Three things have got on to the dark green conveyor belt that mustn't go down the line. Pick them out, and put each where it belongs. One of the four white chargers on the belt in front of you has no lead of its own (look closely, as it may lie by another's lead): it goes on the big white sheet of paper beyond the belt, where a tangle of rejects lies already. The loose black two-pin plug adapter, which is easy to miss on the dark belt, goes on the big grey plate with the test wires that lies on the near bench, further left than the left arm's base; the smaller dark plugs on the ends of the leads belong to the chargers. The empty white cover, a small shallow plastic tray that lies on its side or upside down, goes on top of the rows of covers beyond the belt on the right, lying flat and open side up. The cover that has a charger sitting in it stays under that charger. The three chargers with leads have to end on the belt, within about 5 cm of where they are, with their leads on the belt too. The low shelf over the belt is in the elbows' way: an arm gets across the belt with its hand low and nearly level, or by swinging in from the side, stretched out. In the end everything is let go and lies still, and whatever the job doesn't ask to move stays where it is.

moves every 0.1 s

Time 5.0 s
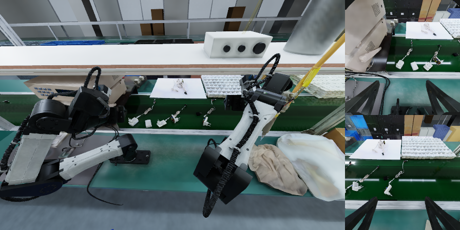C544 R575581362500552585600501499094 L431582345502553585600501497094

L510506504497503506500
L519512509494505511500
L543522520490514518500
L563527530487522522500
L575533537484528520500
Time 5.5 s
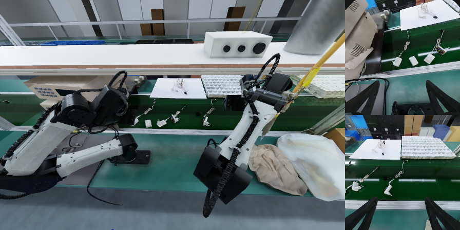C544 R575581362500552585600501499094 L442591350499566575596520483094

L578535542484531515500
L582534544487538508500
L585534545489542502500
L584532545491545495500
L583529545492546489500
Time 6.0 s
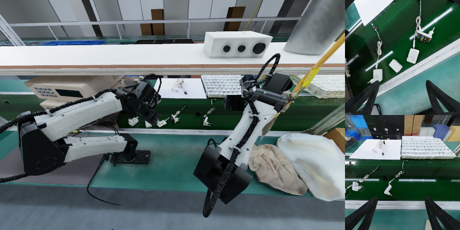C544 R575581362500552585600501499094 L468610365513585551577523441094

L576525544494544484500
L570520542496542480500
L558510539499534479500
L550502537501528479500
L538493532504520482500
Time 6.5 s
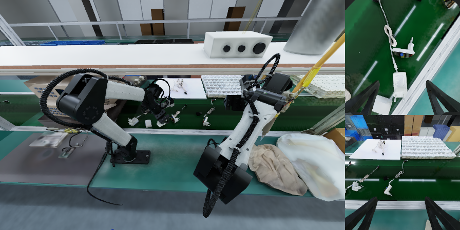C544 R575581362500552585600501499094 L485626377539588525552501415094

L527492525504513486500
L518490516504509490500
L513489512504506493500
L511488510503504494500
L509489510503503495500
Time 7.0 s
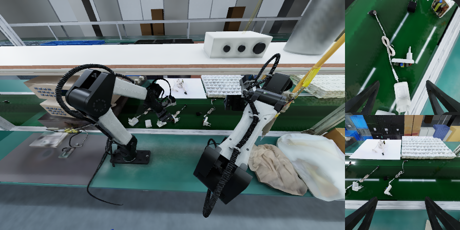C544 R575581362500552585600501499094 L489626380547585523545499411094

L508489509503502495500
L508490509502502496500
L506492508502502496500
L504495505501501497500
L501499501
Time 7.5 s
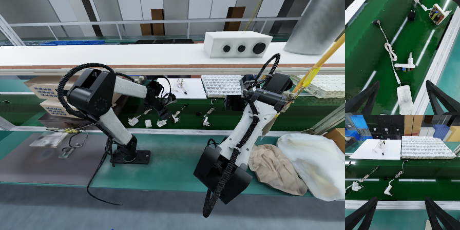C544 R575581362500552585600501499094 L490623382551583524544500410094

hold
hold
hold
hold
L506506504501501500500
L512511509503502500500
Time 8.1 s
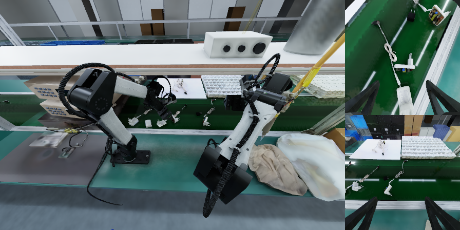C544 R575581362500552585600501499094 L491624383551583524544499410094

L518520511503503500500
L522524512503503499500
L521523509503502499500
L516519507503501499500
L511516503502500500500
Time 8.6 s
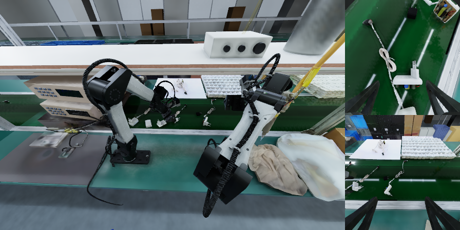C544 R575581362500552585600501499094 L497633387553582523540500408094

L506517497499499501500
L503515494498499502500
L500512493498498502500
L499509493498498502500
L498509492497498502500
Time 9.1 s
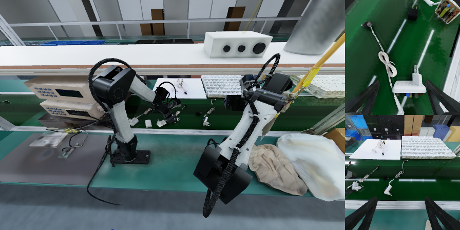C544 R575581362500552585600501499094 L499635388554581524539501408094

L498509491497498503500
L498509491497498503500
L497509492497498503500
L495508495498498503500
L495505498499498502500
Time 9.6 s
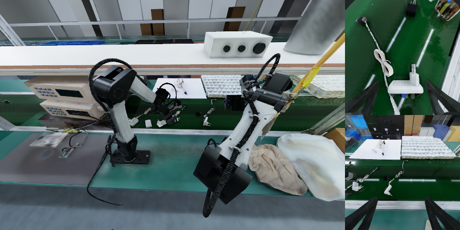C544 R575581362500552585600501499094 L499637386552582522540499408094

L497503499
hold
hold
hold
hold
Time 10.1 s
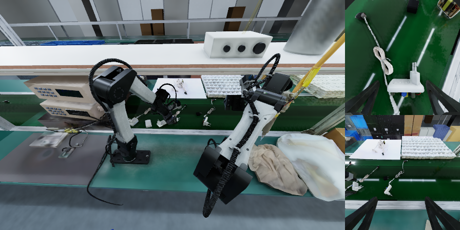C544 R575581362500552585600501499094 L498637386551583522541499409094

L501499500500501500460
L501499500500501500460
L501499500500501500473
L500499500500500500489
L501499500500500500489
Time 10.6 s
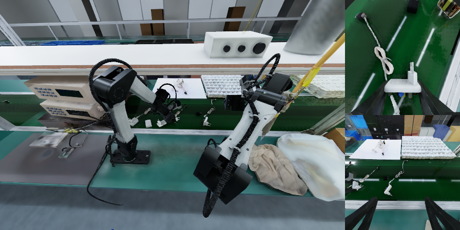C544 R575581362500552585600501499094 L498637386551583522541499409059

L501499500500501500490
L500489500
L499478500499500501490
L494461509505494507490
L490445518512487512490
L490441524521480519490
L489447523525475525490
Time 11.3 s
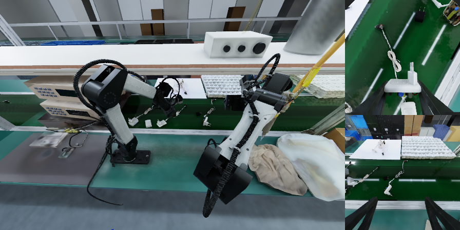C544 R575581362500552585600501499094 L498626389538585536547515413059

L492466517525472532490
L493477514525470537490
L498481518528471540490
L499484521530472543490
L500482524535475544490
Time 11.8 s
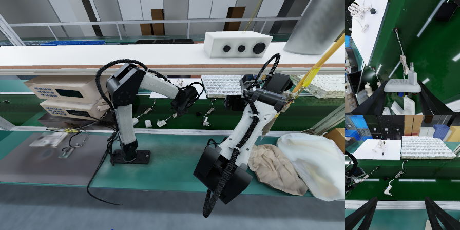C544 R575581362500552585600501499094 L507622392490577563547559435059

L501477525538479544490
L503473526541485545490
L506470525542491547490
L509478527534495540490
L513486530526497533490
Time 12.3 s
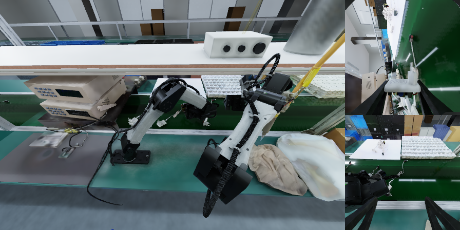C544 R575581362500552585600501499094 L518625402453535581518594470059

L506489535515494517490
L499490539508490504490
L481488550501483488490
L469490563497477476490
L458496568492475467490
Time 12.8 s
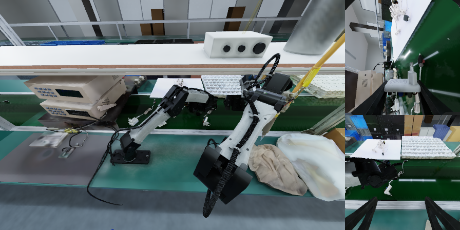C544 R575581362500552585600501499094 L519624421444538574537591481059

L455503568489476462490
L456509565488481459490
L463512565490485455490
L466508566492491452490
L471500572496495449490
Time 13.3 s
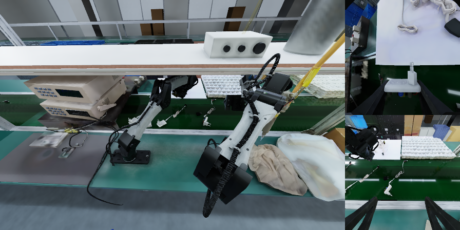C544 R575581362500552585600501499094 L499625448459574554584553491059

L469494571501500451490
L468485571506502453490
L468492555506504463490
L472485546509504469490
L483492529508504480490
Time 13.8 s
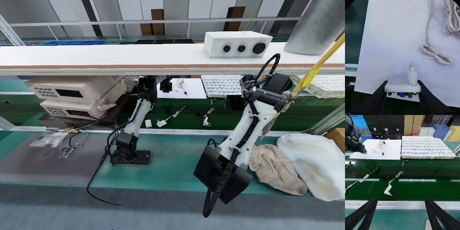C544 R575581362500552585600501499094 L479632470493586551600509499059

L490490517507503488490
L503480512509504492490
L505483512509503495490
L504489509507503496490
L504495506505503497490
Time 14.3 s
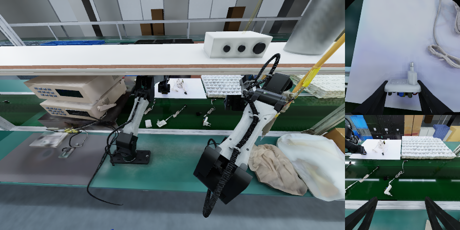C544 R575581362500552585600501499094 L477635471498585553600503499059

L502495505504503497490
L502494505504503497490
L502494505503503497490
L503494505503503497490
L503494505503502497490
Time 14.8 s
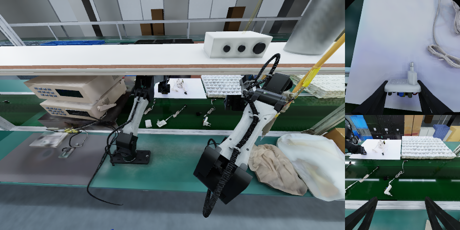C544 R575581362500552585600501499094 L477635471498584554600503498059

L503494505503502497490
L503494504502502497490
L503494503501502498490
L502494501
L499494501
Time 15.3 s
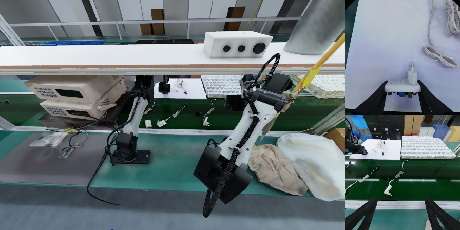C544 R575581362500552585600501499094 L479635471502584554600500496059

L498494502
L498494501
L499494501
L499495501
L498495501
L498495501
L499495501
L499495501
L499495501
L499497500
L499498499
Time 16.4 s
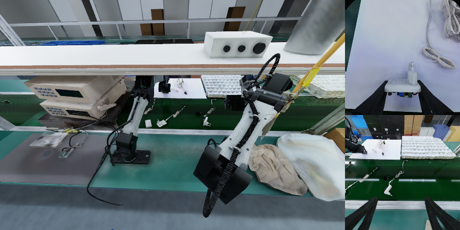C544 R575581362500552585600501499094 L479634472503583555600500495059

hold
hold
hold
hold
hold
hold
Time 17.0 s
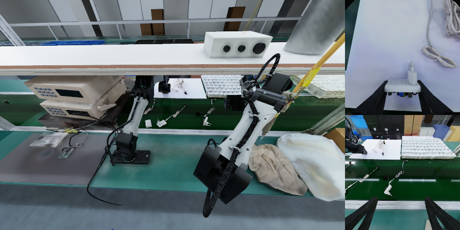C544 R575581362500552585600501499094 L479634471502584555600500495059

L499499501501500500531
L500499501501500500531
L500499500501500500520
hold
hold
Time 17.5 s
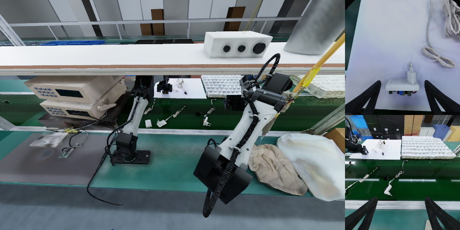C544 R575581362500552585600501499094 L479634472503583555600500495088

hold
L499495500499500501500
L499488499
L498490497495500502500
L497498494492500503500
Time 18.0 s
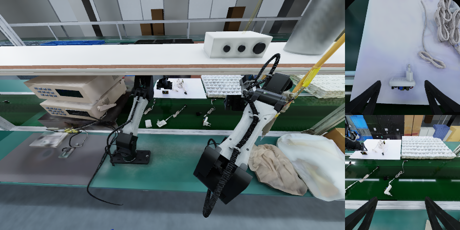C544 R575581362500552585600501499094 L479625473503581558600499495088

L500506489490504505500
L503527481486509509500
L513545465480517514494
L522547456478524517494
L541548445476533518491
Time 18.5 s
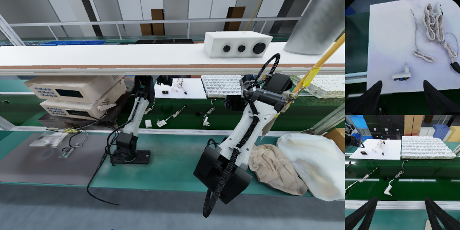C544 R575581362500552585600501499094 L482618469504584554598508480082

L556549436475540518494
L562547430475545516492
L562545428476547514494
L558540426477547511493
L554536424477547510495
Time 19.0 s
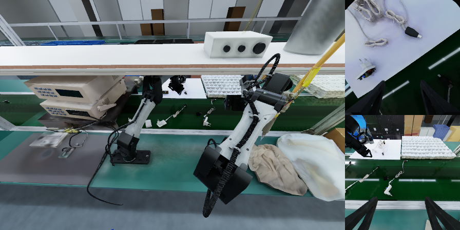C544 R575581362500552585600501499094 L507625448510593534570518431070

L552531421478547508500
L553521421480547506500
L553516422483546504500
L553513422485546502500
L548516425486542502500
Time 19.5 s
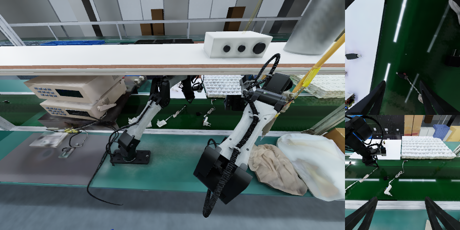C544 R575581362500552585600501499094 L531626424518597516520513403069

L543515428487538502500
L532516436487531502500
L524518443488525502500
L513519454488517503500
L505519462488512504500
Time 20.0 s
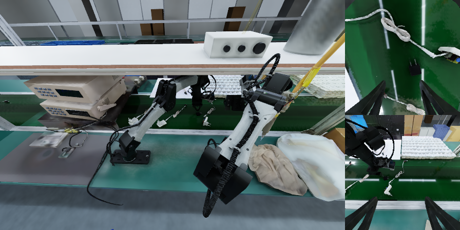C544 R575581362500552585600501499094 L544630406519598504485507401069

L502511474490507502500
L499509479491504501500
L498509482491503501500
L498509483491502502500
L500505485492502500500
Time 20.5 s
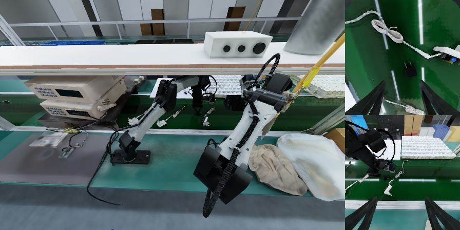C544 R575581362500552585600501499094 L544630404519598502481506402069

L501505486492501500500
L498510485492501502500
L497510488494501502500
L498510491495501502500
L498510494497500503500
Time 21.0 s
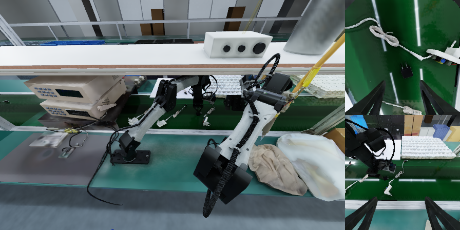C544 R575581362500552585600501499094 L545630401521598497480501402069

L497510496497500503500
L498510499
L499508500
L499504501
hold
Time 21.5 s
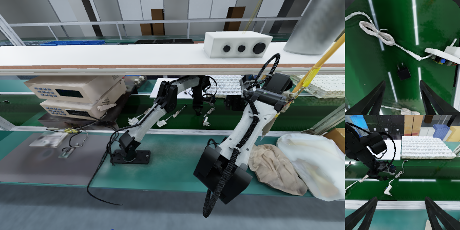C544 R575581362500552585600501499094 L544632400518598495480498402069

L500499502
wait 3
L500507502502499501500
L500515502502498503500
L500521502503498504500
L502522504504497504500
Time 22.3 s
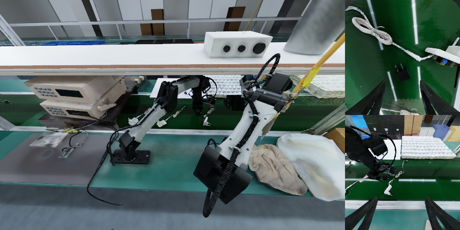C544 R575581362500552585600501499094 L544635399516598494480497402069

L501524502504497505500
L500523501503497505500
L498519502503498504500
L498514503503498503500
L499510505503498502500
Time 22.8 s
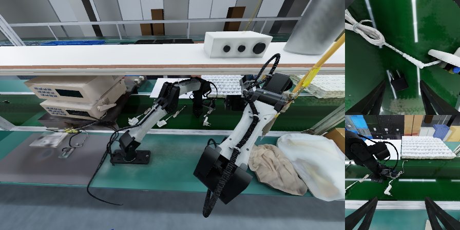C544 R575581362500552585600501499094 L544640398512599493480496402069

L500506506503498501500
L500505506503498501500
L501505506504498501500
L500505505503498501500
L500505503
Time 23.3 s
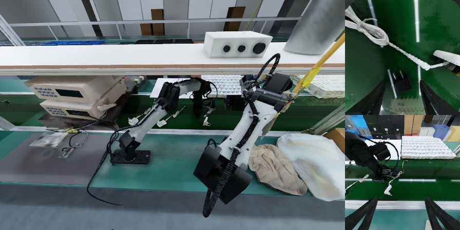C544 R575581362500552585600501499094 L544641399512599496482499402069

L499503501
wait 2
L499501498
L499501498
L499501498
L499501498
L499501498
L499501498
L499501498
